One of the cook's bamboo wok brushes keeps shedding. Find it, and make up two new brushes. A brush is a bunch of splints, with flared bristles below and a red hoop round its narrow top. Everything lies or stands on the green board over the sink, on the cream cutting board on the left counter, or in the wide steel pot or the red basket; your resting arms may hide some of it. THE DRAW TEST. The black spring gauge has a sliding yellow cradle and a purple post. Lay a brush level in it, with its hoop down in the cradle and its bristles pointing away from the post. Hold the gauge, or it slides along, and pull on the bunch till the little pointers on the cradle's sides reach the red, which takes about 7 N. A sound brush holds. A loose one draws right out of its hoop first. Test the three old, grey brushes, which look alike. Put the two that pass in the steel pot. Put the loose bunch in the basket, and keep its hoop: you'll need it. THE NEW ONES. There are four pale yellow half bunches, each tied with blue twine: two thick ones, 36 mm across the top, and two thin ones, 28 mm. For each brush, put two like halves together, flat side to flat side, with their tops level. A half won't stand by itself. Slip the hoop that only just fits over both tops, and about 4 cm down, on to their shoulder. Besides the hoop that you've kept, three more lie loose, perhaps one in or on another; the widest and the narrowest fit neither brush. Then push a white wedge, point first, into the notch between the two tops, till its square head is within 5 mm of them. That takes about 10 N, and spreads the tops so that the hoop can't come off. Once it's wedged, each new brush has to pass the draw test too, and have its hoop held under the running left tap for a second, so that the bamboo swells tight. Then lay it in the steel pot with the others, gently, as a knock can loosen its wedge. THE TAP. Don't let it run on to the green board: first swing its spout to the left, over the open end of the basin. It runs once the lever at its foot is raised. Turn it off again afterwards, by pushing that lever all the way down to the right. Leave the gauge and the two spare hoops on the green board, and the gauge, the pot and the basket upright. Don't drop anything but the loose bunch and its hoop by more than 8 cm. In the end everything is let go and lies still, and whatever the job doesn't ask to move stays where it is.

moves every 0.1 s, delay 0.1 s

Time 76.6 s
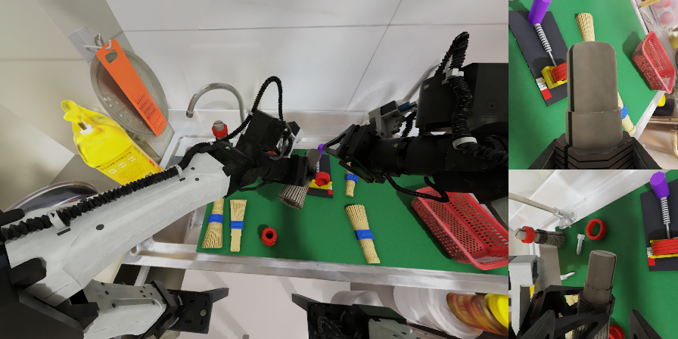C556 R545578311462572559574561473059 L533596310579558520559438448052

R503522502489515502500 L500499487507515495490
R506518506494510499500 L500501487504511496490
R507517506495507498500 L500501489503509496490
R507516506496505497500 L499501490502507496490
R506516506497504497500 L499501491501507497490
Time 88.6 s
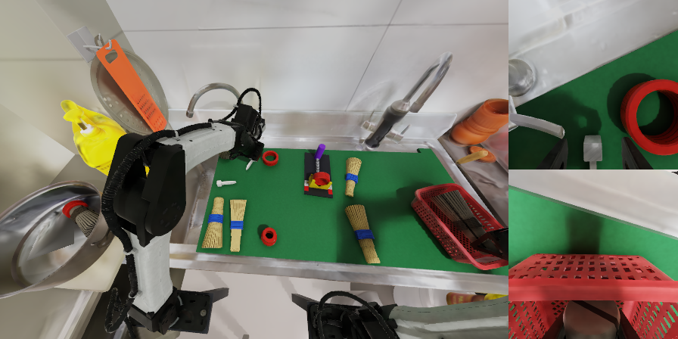C556 R650628271497600509402499479036 L498630358526586544587499451043

R506517500 L497521498497499501500
R505516500 L497519498497499501500
R505515499 L498519498497499501500
R504515499 L498518498497499501500
R504515499 L498517497497499501500
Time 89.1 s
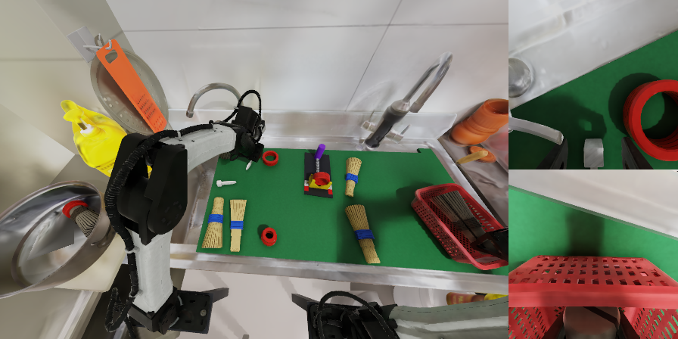C556 R651629271498599510402500479036 L498632358526586544587499452043

R503513499 L498511497
R502508500 L499504499
R502502500
L500498501
hold
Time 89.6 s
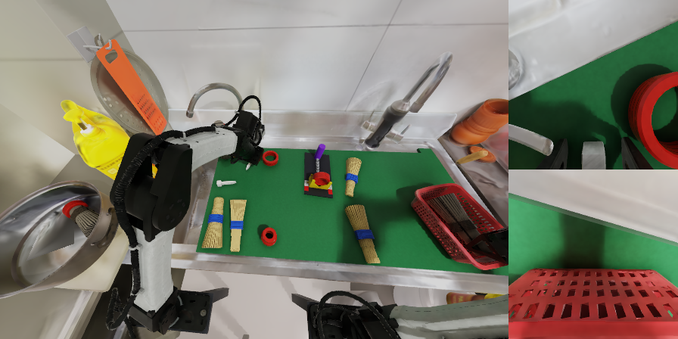C556 R652633271497600509402499479036 L498636357525587542588498452043

hold
L499499500500500500460
L500499500500500500460
L500499500500500500480
L500499500500500500487
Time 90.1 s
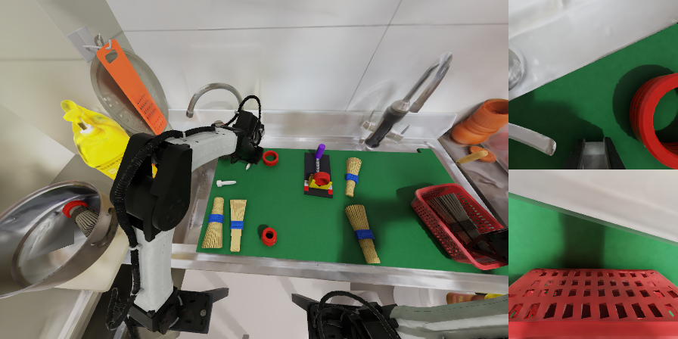C556 R652633271497600509402499479036 L497636357524587542588498452015

L500499500500500500486
L500499500500500500486
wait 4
R500499500500501500525
R500499500500501500525
R500499500500501500522
hold
hold
